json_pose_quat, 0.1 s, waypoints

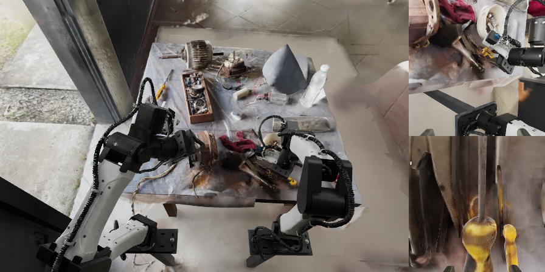R 244 -262 18, -1 -3 -100, 83 -56 1, 41. L 195 60 283, 34 -64 -68, 1 -73 69, 61. Camera -154 20 884, 55 1 -83, 1 -100 -1
{"right": {"position": [0.244, -0.262, 0.018], "rotation": [0.010, 0.882, 0.471, -0.013], "gripper": 0.041}, "left": {"position": [0.195, 0.060, 0.283], "rotation": [0.364, 0.915, 0.069, 0.158], "gripper": 0.061}}

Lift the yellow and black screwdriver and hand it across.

{"right": {"position": [0.241, -0.258, 0.011], "rotation": [-0.002, 0.878, 0.478, -0.007], "gripper": 0.040}, "left": {"position": [0.195, 0.060, 0.282], "rotation": [0.365, 0.915, 0.068, 0.155], "gripper": 0.062}}
